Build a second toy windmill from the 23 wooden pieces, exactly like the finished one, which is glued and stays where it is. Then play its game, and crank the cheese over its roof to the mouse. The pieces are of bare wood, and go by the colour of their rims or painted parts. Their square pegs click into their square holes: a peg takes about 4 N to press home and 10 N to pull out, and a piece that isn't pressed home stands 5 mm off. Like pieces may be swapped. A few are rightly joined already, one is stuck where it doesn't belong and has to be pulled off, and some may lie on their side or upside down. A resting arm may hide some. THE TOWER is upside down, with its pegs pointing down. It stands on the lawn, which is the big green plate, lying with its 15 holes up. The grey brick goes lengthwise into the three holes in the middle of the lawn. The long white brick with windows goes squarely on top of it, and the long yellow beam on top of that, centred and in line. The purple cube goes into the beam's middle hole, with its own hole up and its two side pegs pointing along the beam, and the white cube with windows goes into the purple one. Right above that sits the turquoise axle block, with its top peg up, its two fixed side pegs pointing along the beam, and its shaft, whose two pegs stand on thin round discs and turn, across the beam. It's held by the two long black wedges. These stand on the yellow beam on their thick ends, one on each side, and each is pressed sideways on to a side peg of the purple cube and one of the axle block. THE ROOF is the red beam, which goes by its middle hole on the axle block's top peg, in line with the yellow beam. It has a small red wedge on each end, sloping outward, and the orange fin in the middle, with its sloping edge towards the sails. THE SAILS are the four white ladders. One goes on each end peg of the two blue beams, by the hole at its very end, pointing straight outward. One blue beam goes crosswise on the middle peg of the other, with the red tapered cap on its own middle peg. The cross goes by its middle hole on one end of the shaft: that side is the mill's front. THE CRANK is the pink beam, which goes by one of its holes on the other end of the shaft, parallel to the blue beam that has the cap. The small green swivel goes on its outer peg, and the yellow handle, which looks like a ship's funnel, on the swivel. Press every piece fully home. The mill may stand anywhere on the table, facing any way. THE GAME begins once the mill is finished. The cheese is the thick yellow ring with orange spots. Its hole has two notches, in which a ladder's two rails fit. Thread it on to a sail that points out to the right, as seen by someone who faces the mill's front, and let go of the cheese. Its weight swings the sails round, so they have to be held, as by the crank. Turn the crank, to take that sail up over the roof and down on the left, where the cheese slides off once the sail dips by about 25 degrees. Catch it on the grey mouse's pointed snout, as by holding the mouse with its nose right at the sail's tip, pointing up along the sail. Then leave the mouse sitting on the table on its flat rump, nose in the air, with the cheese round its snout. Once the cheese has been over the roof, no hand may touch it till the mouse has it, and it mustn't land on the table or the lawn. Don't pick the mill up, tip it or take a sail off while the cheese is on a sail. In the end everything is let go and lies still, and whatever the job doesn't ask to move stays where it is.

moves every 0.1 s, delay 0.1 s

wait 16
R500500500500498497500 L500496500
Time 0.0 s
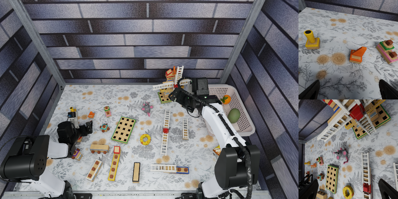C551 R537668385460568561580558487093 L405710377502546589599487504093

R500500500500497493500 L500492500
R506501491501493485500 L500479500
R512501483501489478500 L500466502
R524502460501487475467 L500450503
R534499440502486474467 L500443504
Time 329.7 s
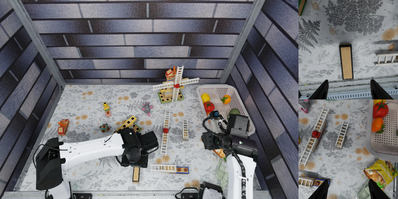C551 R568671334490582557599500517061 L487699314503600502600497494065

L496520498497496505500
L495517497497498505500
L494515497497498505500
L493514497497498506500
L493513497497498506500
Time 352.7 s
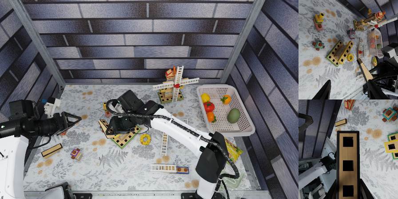C551 R458670332432573495563562547031 L420656343553564556579440493058

R500589484524492465490 L457553473501509551500
R498582487525492467490 L463544478500508545500
R499566493524493471490 L471530487500506536500
R501554497523494473490 L479523493499505529500
R505538503518496479490 L486517495498503520500
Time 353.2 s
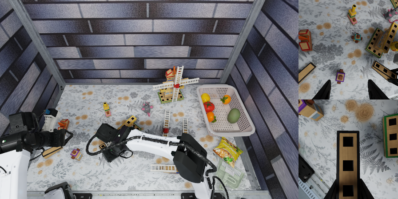C551 R455703322467594510571518568031 L408669336519580557598488484058

R506525508514498484490 L491513496498502514500
R506512510509500491490 L493512496497500508500
R505505509506500495490 L496512496496500505500
R504501505504500497490 L498512496496501502500
R504501502502500497490 L500512495495501501500
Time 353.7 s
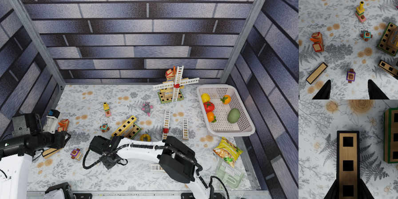C551 R455711324476595521571502570031 L406669336510580559599500484058

R505501501501500497490 L500512495495501501500
R506502499500500496490 L501512495495501500500
R506502499500500496490 L501512495495501500500
R506502499500500496490 L501512495495501500500
R506502499500500496490 L501512495495501500500
R506502499500500496490 L501512495495501500500
R506502499500500496490 L501512495495501500500
R505501499500500497490 L501512495495501500500
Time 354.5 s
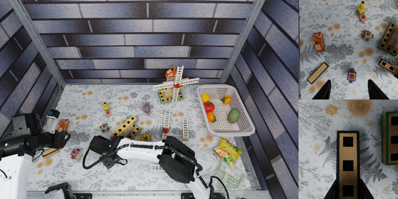C551 R456711324477595522571501570031 L405669336509581558599500484058

R504500499 L502510495496501500500
R501498499 L502507496497501500500
R501498499 L501504497
R500498499 L501504497
R500498500 L501504497
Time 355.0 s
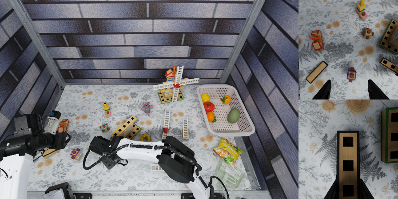C551 R457711324479595522571500570031 L406671335509582556599500483058

R500498500 L501504497
R500498500 L501503497
L501503497
R500498500 L501502498
R500498500 L501502498
R500498500 L501503497
R499498500 L501502497
L501502497
L501502498
L501502498
L501502498
L501502498
R500505500 L501502498
R500510500 L500502498
R500514500 L500502498
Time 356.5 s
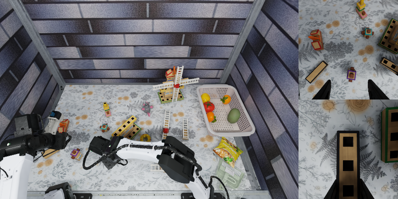C551 R456711324479595522571500570031 L406672335509582556599500483058

R501517500 L500501498
R503518499
R503517499
R503516500
R502516500
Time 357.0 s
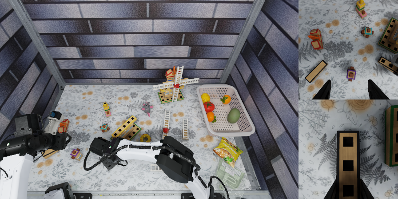C551 R456714324478595522571500570031 L406672335510583556599500483058

R503517499
R503514499
R504511499
R503509499
R503509499
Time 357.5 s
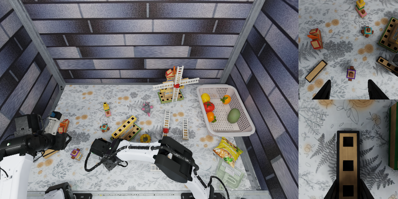C551 R456716324478595522571500570031 L406672334510583555599500483058

R504509499
R504509499
R505509499
R505509499
R505509499
R505509499
R505509499
R504507499
R504506499
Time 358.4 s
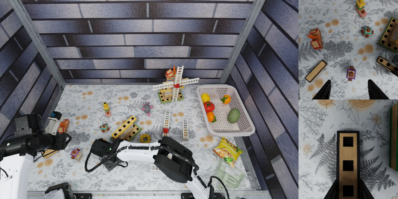C551 R456717324478595522571500570031 L406672334510583555599500483058

R504506499
R504506499
R504506499
R504506499
R504505499
R504505499
R504505499
R504506499
R504505499
R502503500
R500500500500500500490
R500500500500500500528
R500500500500500500528
R500500500500500500525
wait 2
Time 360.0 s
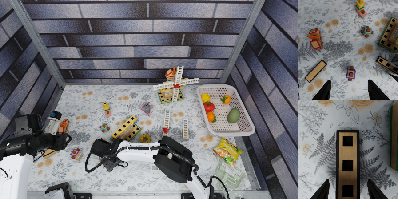C551 R456717324478595522571500570058 L406672334510583555598500483058

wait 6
R501493499 L500501499499503500500
R502487498 L500503498497505500500
R506474495 L498519485496508501508
R509461492 L497533473496510501508
R527450495502504503500 L496548461495511501505
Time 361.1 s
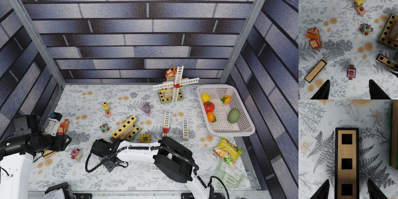C551 R458717323481596521571498571058 L405678331512585551598499479065

R543443500505509506500 L498550457497512502500
R566447505506513506500 L501539468499513502500
R578456510507515505500 L504529480499513502500
R584464515506516504500 L506518495501512501500
R585467517506516503500 L507515503501509501500
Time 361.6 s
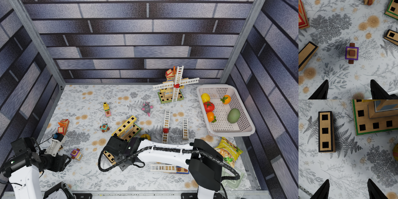C551 R481700323479593529578498563058 L403694318515588546596499471065

R584467515506515504500 L505511507502505501500
R584468512506513503500 L502507509503503501500
R585471510506511502500 L499502507
R585473509505510501500 L498499505
R581477506504508500500 L499498504
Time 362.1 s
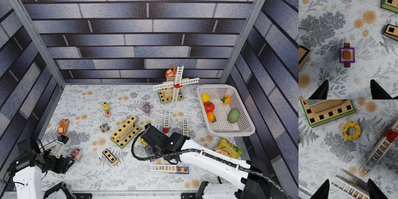C551 R515687330480589542589499545058 L404698320517587546594500465065

R574480502502506500500 L500499503
R562484498501504500500 L500499502
R554487496500502500500 L500499502
R545489495499500501500
R541489495500500502500
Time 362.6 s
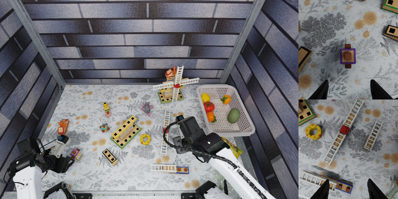C551 R543679334488586549595496530058 L404698320517587546594501465065

R535487496501499503500
R531483498503498504500
R527480499505498504500
R524479501506498504500
R518481500506497504500
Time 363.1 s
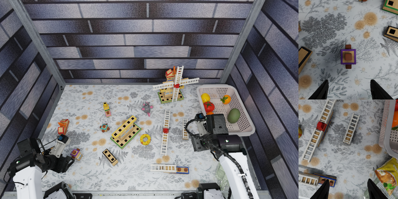C551 R561677334492587549598497520058 L404697320517587547594500466065

R515482501506498505500
R511484501506498505500
R508484502506499504500
R503486501506499504500
R500488501506499504500
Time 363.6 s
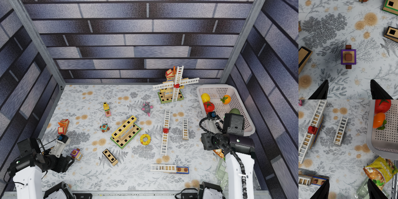C551 R569673334493584553599498517058 L404697321517587547594500466065

R497489501505499504500
R495490501504499503500
R495490501504498503500
R495490501504499503500
R495490501504499503500
R495490501504499503500
R495490501504499503500
R495490501504499503500
R495490501504499503500
R495490501504499503500
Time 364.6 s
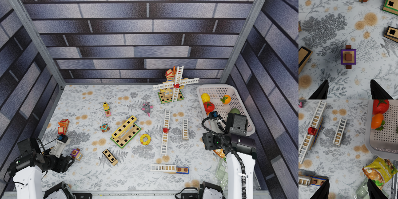C551 R569673334492584554599499517058 L404697321517587547594500466065

R496492501504499502500
R497495500
R499498500
R499498499
R500498499
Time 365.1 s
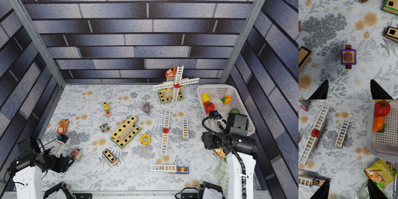C551 R568672335490583555598500518058 L404697321517587547594500466065

hold
hold
hold
hold
hold
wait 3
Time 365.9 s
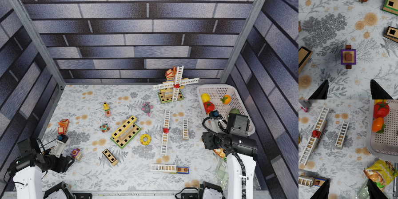C551 R568671335490582556598500517058 L404697321517587547594500466065

hold
L502510505
L503518509
L503524511
L499517509500497500500
L495513510500496501500
L495512510501496502500
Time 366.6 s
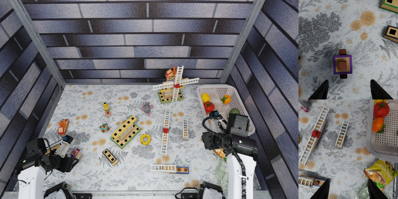C551 R568671335490582556598500517058 L407703323520586547593498463065

L496514508500497502500
L496514506499496502500
L495511507500496502500
L495511506500496502500
L495511506500497502500
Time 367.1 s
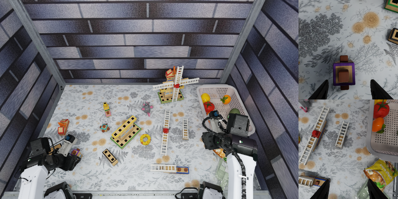C551 R568671335490582556598500517058 L408707326520586547593498464065

L496511505499497502500
L495508504499497502500
L495505502499497502500
L494504501499497502500
L495504500499497502500
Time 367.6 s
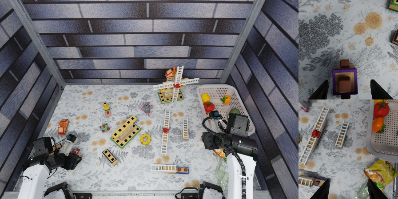C551 R568671335490582556598500517058 L408709327520586548593498464065

L495504499499497502500
L495504499499498502500
L496504499499498502500
L496504499499498502500
L496504499499498502500
L496504498498498502500
L496504498498498502500
L496504498498498502500
L496504498499498502500
L496504498499498502500
L496504498499498502500
L496504498498498501500
L496504499498498501500
L496504499498498501500
L496503499
L496503499499498502500
L496502499499498502500
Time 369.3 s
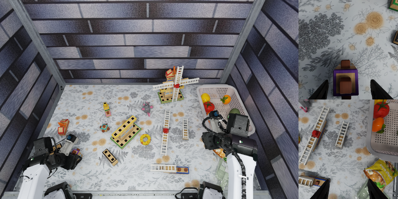C551 R568671335490582556598500517058 L408709327519586547593499464065

L496502499499498502500
L496503499499498502500
L496503499499498502500
L496503499499498502500
L496503499499498502500
L496503499499498502500
L496503499
L497503499
L497503499
L497503499
L497503499
L497503499
L497503499
L497502499
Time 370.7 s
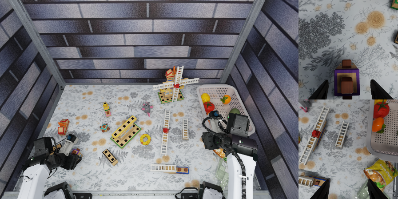C551 R568671335490582556598500517058 L407710327518586547594500465065

L498501499
hold
hold
L499501500500498500460
L499501500500499500460
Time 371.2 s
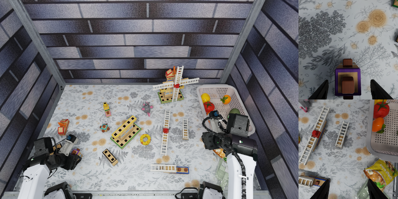C551 R568671335490582556598500517058 L407710327517587547594500466047

L499500500500499500460
L500500500500499500470
L500500500500500500470
L499500500500499500470
L500494500
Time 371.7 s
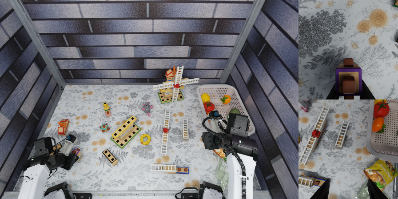C551 R568671335490582556598500517058 L407710327517587547594500467031

L500488500
L501475500500501501490
L502463501500502502490
L507463501499511510490
L513474498496518517490
L518487494493522521490
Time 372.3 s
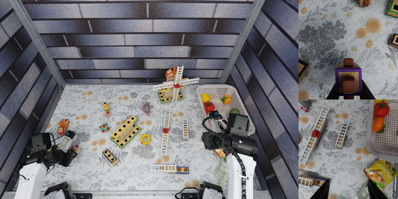C551 R568671335490582556598500517058 L410700328515588546590507458030

L515493493492521523490
L511493496494519524490
L510492499495518525490
L511492500496518526490
L512490501497518526490
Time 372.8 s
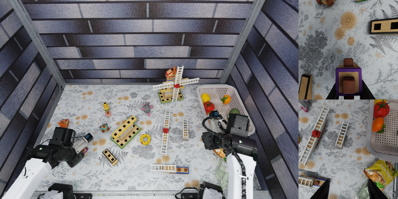C551 R568671335490582556598500517058 L420700326504594535565524428030

L514489502498519527490
L516488502498520528490
L520487503497523531490
L524486503497526533490
L526486504497529536490
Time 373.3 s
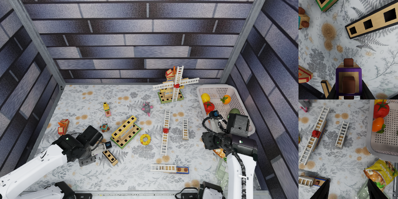C551 R568671335490582556598500517058 L432699326483594530524534409030

L525486503497532538490
L523485503496534540490
L521484503495536541490
L516485503495536541490
L513485503494536541490
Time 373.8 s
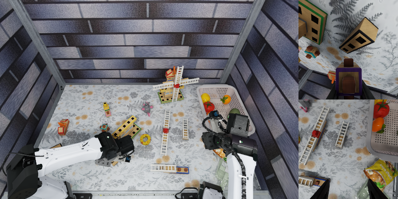C551 R568671335490582556598500517058 L449698327460583539468527409030

L505487503494533538490
L502488503495531535490
L496492502496523528490
L495496502497517522490
L495500502498511516490
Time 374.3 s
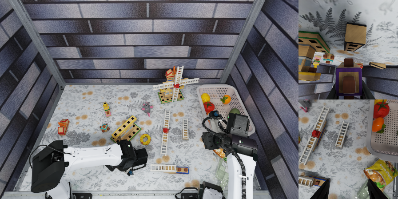C551 R568671335490582556598500517058 L453699327450571550435507425030

L494502501499507512490
L494501500499505510490
L493499500499504508490
L494497501499503508490
L493496500500503508490
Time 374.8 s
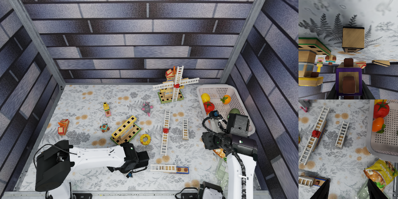C551 R568671335490582556598500517058 L453700327449569551432504427030

L493495500500503508490
L493495500500503508490
L493496500499503508490
L493496500499503508490
L493496500499503508490
L493496500499503508490
L493496500499503508490
L493496500500502507490
L494495500500502506490
L495496500500501504490
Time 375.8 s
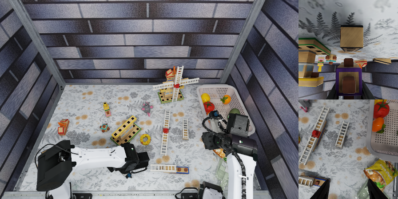C551 R568671335490582556598500517058 L453700327447567552430501428030

L496497499
L496498499
L496498499
L497498499
L497498499
L497498499
L497498499
L497498499
L497498499
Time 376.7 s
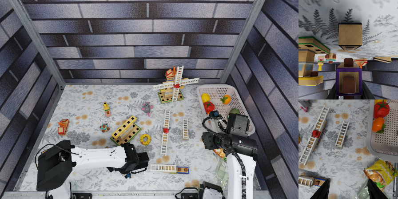C551 R568671335490582556598500517058 L452699327447566553430500429031

L498499500
hold
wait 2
L499501501499500499490
L499503502
L500506501500500498490
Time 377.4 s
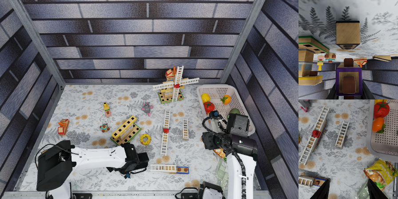C551 R568671335490582556598500517058 L452699327446566553429498429031

L502508500500500496490
L504510500501499495490
L506509501501499494490
L506507501501499495490
L505506501501499495490
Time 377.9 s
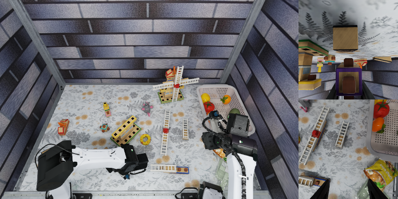C551 R568671335490582556598500517058 L451701327447566553429499430031

L504505500501499496490
L503504500500499496490
L503503500500499497490
L503503500500499497490
L503503500500499497490
L503503500500499497490
L503503500500499497490
L503503500500499497490
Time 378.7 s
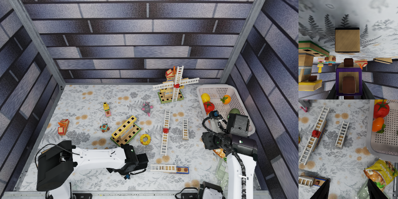C551 R568671335490582556598500517058 L452702327447566553429500430031

L502502500
L501502499
hold
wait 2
L500502499
L500503499
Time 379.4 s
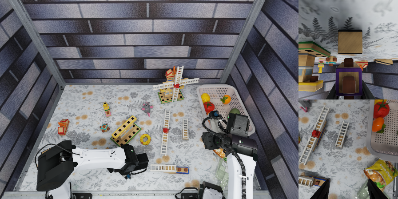C551 R568671335490582556598500517058 L452702327448567553429501430031

L500502499
hold
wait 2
L500502500
L499503500499499500490
L499504500499499501490
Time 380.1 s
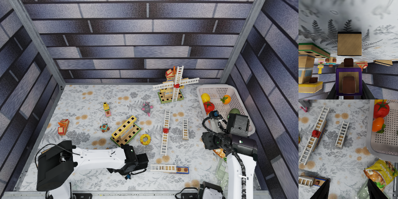C551 R568671335490582556598500517058 L452703327448568553429501429031

L500504500499500502490
L500504500
L500504500499500502490
L500503500
L500503500
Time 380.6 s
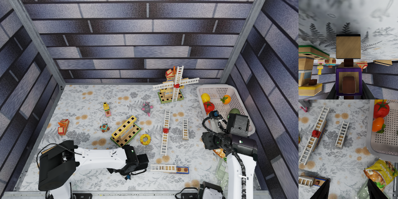C551 R568671335490582556598500517058 L452704327447567552429499429031

hold
hold
hold
L501503499
L502505499500501499490
L503507497498500497490
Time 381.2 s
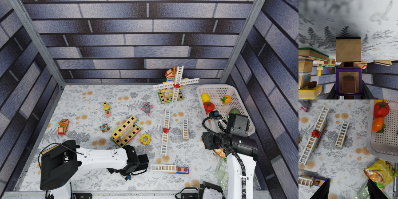C551 R568671335490582556598500517058 L452705327447567552429498429031

L504508496497499496490
L506511494496498494490
L508515492495498493490
L510518490494497492490
L512521489492497490490
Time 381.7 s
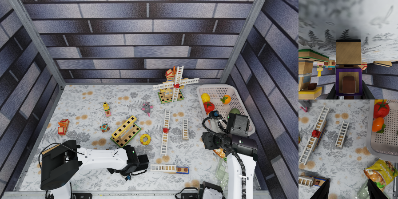C551 R568671335490582556598500517058 L452706326447568551430499429031

L512519489493497491490
L511517491494497492490
L510517490494497492490
L510517491494497492490
L504504497498499497490
L497490503502501502490
L498491503
L498492502
L499493502
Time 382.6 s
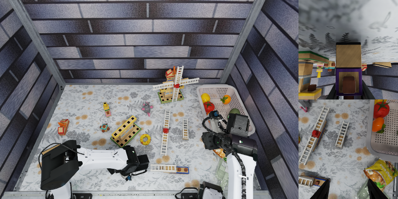C551 R568671335490582556598500517058 L452706326447568551430499429031

L499493502
L499493502
L500493501
L500493501
L500493502
L500493502
L500493502
L500493502
L500494502
L500494502
L501494502
L500494502
L500491502
L500489503
L500489502
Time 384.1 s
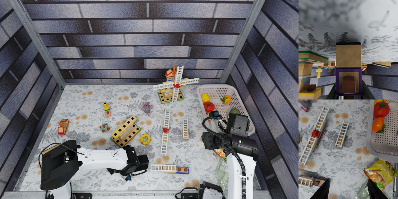C551 R568671335490582556598500517058 L452706326447568550430498429031

L501489503
L500490502
L500491502
L501491502
L501491502
L501491503
L501491503
L501491502
L501491502
L501491502
L501491503
L501491503
L501492503
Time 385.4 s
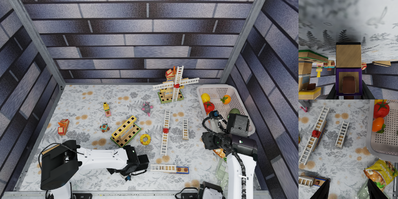C551 R568671335490582556598500517058 L452705326447568550430497429031

L501492502
L500493502
L501493502
L501493502
L501493502
L501493502
L500493502
L501494503
L500495502
L500497502
L500498501
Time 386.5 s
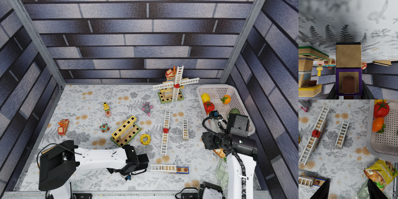C551 R568671335490582556598500517058 L452704326447568551429499429031

L500498501
L500498501
L500498502
L500498502
L500498501
L500498501
L500498501
L500498501
L501501501
L501504500
L501505500
L501508500
L501511500
L502512500
L501511499
L500511499
L499510499500500501528
L499510499500500501528
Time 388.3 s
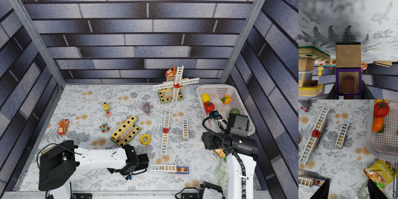C551 R568671335490582556598500517058 L453704327448568552429500429033

L499510499500500501524
L499511498
L499511498
L499509498
L500508499
